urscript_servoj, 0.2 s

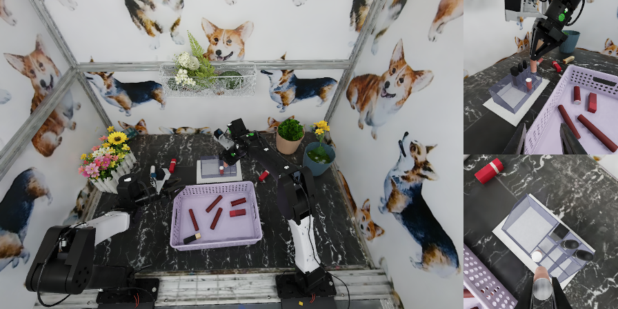R joints 24 122 110 -47 -13 -17, 471 -37 144, 35 42 -84, 74 -68 -4, 18. L joints -5 81 27 35 53 13, 329 143 167, 52 -83 -19, -85 -53 2, 35. Camera -129 -44 889, 64 -2 -77, -3 -100 0
servoj([0.4211, 2.1363, 1.9265, -0.8117, -0.2334, -0.2911]) # right
rq_move(206) # right
servoj([-0.0819, 1.4053, 0.4776, 0.6135, 0.9175, 0.2277]) # left
rq_move(159) # left

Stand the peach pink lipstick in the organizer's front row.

servoj([0.4108, 2.1465, 1.9076, -0.7852, -0.2065, -0.3316]) # right
rq_move(244) # right
